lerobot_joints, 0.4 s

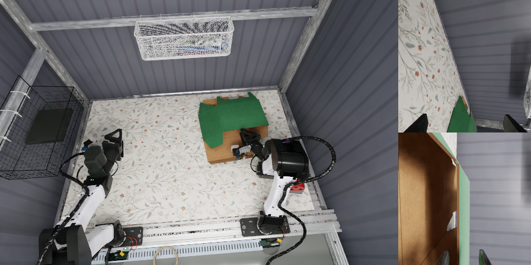R joints -10 118 28 84 -38 -92, 420 -274 74, 88 46 -10, 10 1 99, 28. L joints 2 67 28 24 13 -77, 376 282 184, 95 -18 -26, 22 -22 95, 72. Camera -87 -37 962, 51 -2 -86, -7 -100 -1
{"right_j1.pos": -9.7, "right_j2.pos": 118.3, "right_j3.pos": 27.6, "right_j4.pos": 83.9, "right_j5.pos": -37.6, "right_j6.pos": -92.0, "right_grip.pos": 30, "left_j1.pos": 2.0, "left_j2.pos": 67.2, "left_j3.pos": 28.0, "left_j4.pos": 24.0, "left_j5.pos": 12.6, "left_j6.pos": -77.2, "left_grip.pos": 77}

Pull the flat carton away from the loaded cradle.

{"right_j1.pos": -6.0, "right_j2.pos": 122.9, "right_j3.pos": 34.6, "right_j4.pos": 81.8, "right_j5.pos": -33.5, "right_j6.pos": -91.6, "right_grip.pos": 30, "left_j1.pos": 2.0, "left_j2.pos": 67.2, "left_j3.pos": 28.0, "left_j4.pos": 24.0, "left_j5.pos": 12.6, "left_j6.pos": -77.2, "left_grip.pos": 77}
